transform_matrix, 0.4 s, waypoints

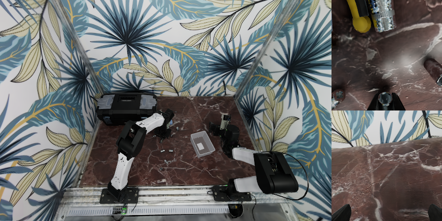R 387 -291 122, 93 3 -36, -1 -99 -12, 91. L 339 68 23, -3 -3 -100, -41 -91 4, 15. Camera -91 64 896, 61 -2 -79, -2 -100 1
right matrix: 0.363 -0.012 0.932 0.387 -0.114 -0.993 0.032 -0.291 0.925 -0.118 -0.361 0.122; gripper: 0.091
left matrix: 0.913 -0.406 -0.028 0.339 -0.407 -0.913 -0.031 0.068 -0.013 0.040 -0.999 0.023; gripper: 0.015

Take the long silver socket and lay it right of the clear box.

right matrix: 0.508 0.218 0.833 0.355 -0.204 -0.909 0.362 -0.230 0.837 -0.354 -0.418 0.134; gripper: 0.074
left matrix: 0.900 -0.436 -0.009 0.334 -0.397 -0.810 -0.431 0.043 0.180 0.391 -0.902 0.082; gripper: 0.000
